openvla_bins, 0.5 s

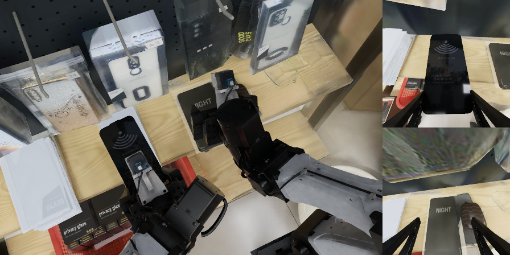R 51 -50 782, -30 -54 79, 95 -27 18, 94. L -91 112 750, -38 -36 85, 87 -46 20, 80. Camera 801, 0 -37 -93

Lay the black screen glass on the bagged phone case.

183 124 109 120 139 151 255 150 113 135 127 134 135 189
